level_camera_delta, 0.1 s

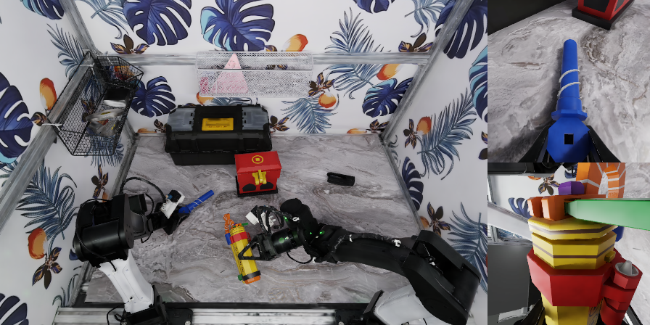R 1 738 266, -91 33 -23, 26 92 31, 41. L -225 884 477, 61 55 58, 69 0 -72, 36. Camera 900, 0 78 63, 100 0 0

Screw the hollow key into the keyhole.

R512505522493520493459 L505457501488488505464
